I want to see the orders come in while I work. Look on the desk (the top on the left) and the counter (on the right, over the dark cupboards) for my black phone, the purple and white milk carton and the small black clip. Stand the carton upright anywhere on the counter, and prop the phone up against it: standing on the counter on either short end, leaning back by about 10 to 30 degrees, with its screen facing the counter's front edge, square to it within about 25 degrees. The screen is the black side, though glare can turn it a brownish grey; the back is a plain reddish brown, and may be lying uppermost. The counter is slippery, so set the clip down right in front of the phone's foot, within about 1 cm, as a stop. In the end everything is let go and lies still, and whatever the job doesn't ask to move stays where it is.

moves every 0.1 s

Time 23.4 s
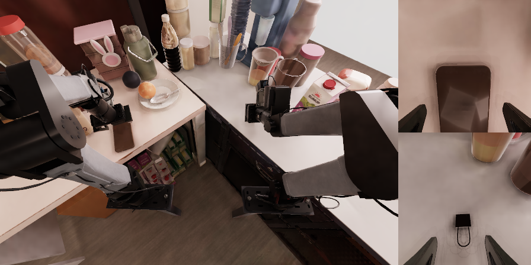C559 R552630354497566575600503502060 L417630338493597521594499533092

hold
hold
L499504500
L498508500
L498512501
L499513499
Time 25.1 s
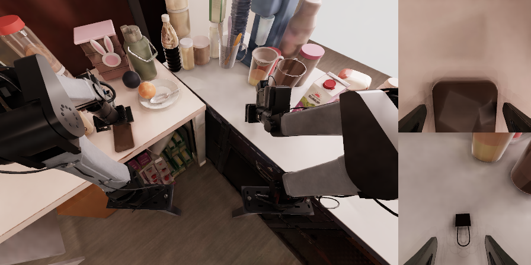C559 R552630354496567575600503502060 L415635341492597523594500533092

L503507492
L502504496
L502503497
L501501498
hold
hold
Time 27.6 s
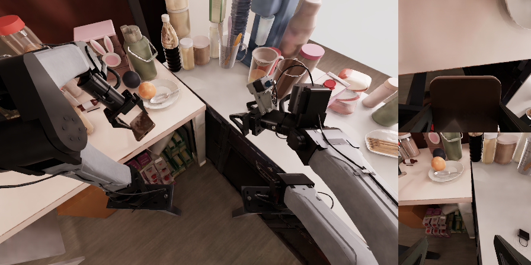C559 R527598329434542562572513568084 L448610330540592495569474568075

R422461477519451513506 L585485504470465474490
R430476483514459511507 L582494504467467478490
R440486487509467508500 L578498503466468481490
R457494490504478505500 L561499504471473485490
R470497493502487503500 L546498501476478488490
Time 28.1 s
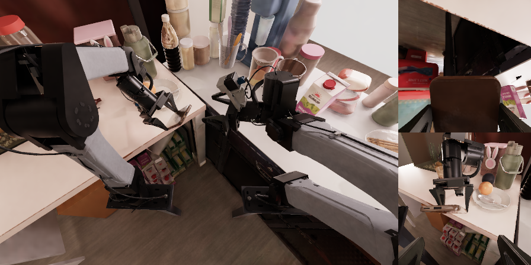C559 R504592326409525532534505594092 L475613331561576479541492591075

R483495494502493503500 L528495501484484491490
R490495495500496502500 L517492502490490494490
R494496496499498502500 L511491502494493495490
R495496496 L509491503497495495490
R495496496 L508491503498496495490
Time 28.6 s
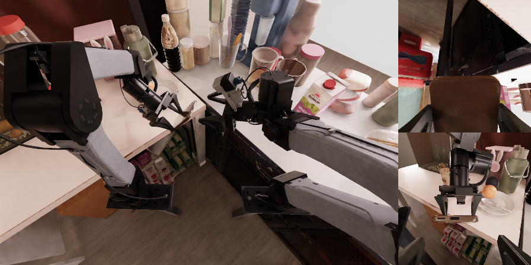C559 R501592325407523529531504595092 L479613331565572477532501595075

R495497496 L508491502499497495490
R496497497 L507492502499498496490
R498498498 L505494502
L502495502
L501496502
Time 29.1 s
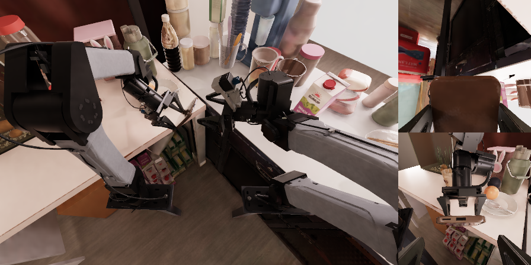C559 R501591324407523528530505595092 L481612332569569478530501595075

L500497502
L500498503
L499498503
L499499502
hold
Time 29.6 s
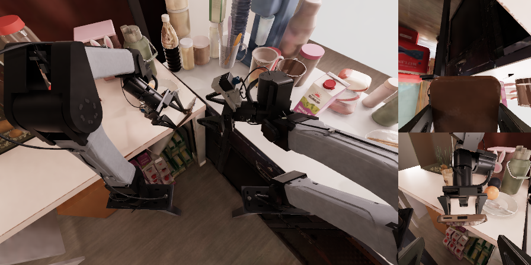C559 R500591324407523528530505595092 L481611332569569478530501595075

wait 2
R496501501
R492502503500501502500
R488506505
R488514507495503500500
R493517507494504498500
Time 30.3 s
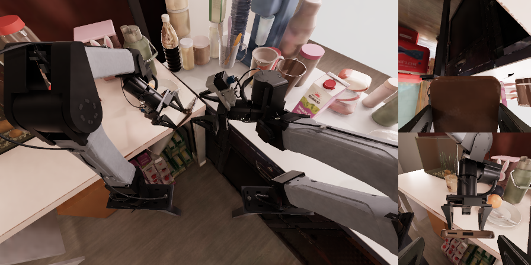C559 R496589324405518526526502596092 L481611332569569478530500595075

R494516507494504498500
R495513507496504498500
R494512507496504498500
R496511508497504498500
R495509508497504498500
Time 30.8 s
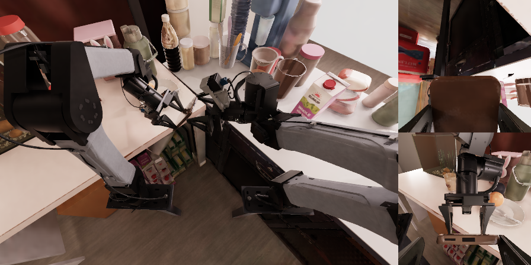C559 R493592325405519526527504596092 L481611332569569478530500595075

R494508509497503498500
R495506509498503499500
R497505508499503499500
R500505506499503499500
R501504506498503499500
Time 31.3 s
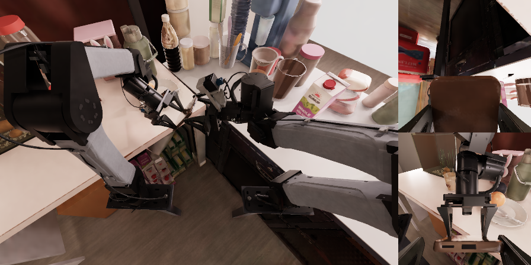C559 R491592326405520526527505596092 L481611332569569478530500595075

R501504506498503499500
R501505506498503499500
R501504505499503499500
R501502503
hold
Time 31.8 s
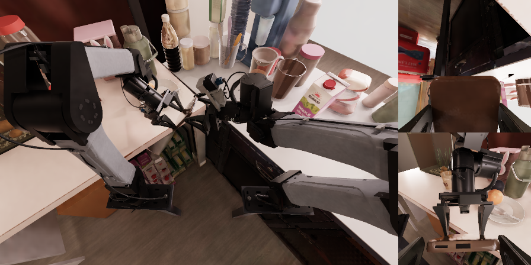C559 R491593327406521528530506595092 L481611332569569478530500595075

hold
hold
hold
R499500499500499500468
R499500499500499500468
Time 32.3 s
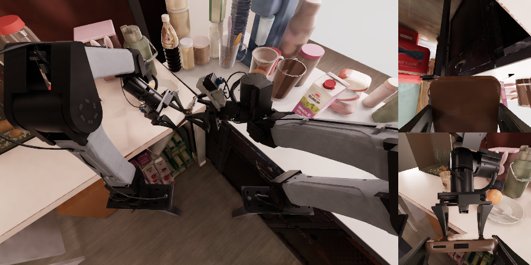C559 R491593327407521529531506595075 L481611332569569478530500595075

R500500499500499500485
R500500499500500500487
R500500499500500500486
R500500499500500500486
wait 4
L500500500500500500518
L500500500500500500518
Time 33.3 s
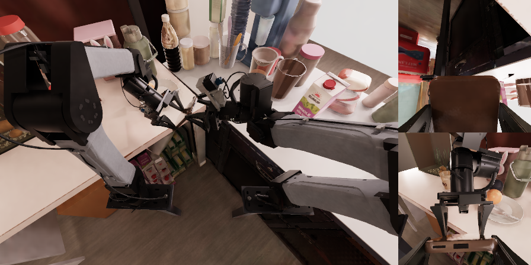C559 R491593327407521529531506595075 L481611332569569478530500595084

L500500500500500500513
hold
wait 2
L497497500
L494494501
R505498504497503499490 L485489505501498501500
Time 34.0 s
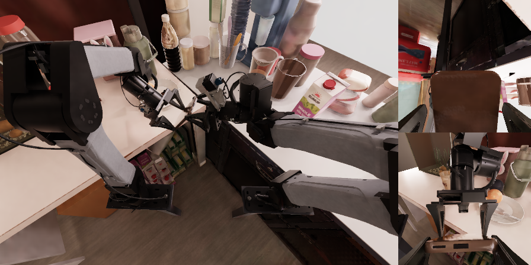C559 R491594327407522529531506595075 L480610332569569477530502595091

R509495508495507499490 L476486510502496501500
R520487517491516499490 L468486513502494501500
R530477528488524498490 L465488514502493501500
R543471538485533498490 L469495511502494502500
R551468544485538498490 L474501508502495502500
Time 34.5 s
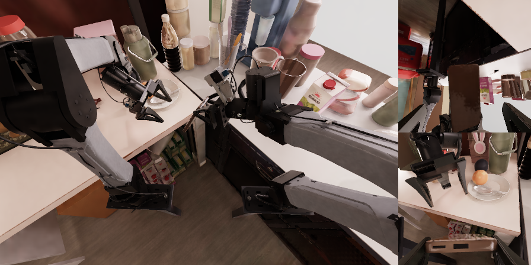C559 R501594332418539542553524581075 L469603337572568486519500598091

R560473542484542498490 L484503503501498502500
R565478540484543498490 L490504501
R570483534484544498490 L494503500
R573486531485545498490 L495503500
R576490525486546497490 L495503499
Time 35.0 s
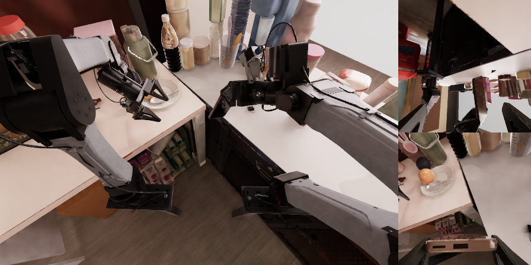C559 R526592343453561564588535531075 L467603337572568487518500598091

R578493521487546496490 L495503499
R580500515486547495490 L495503499
R582505510486547495490 L497502499
R583509504487548493490 L498501500
R584510500489548492490
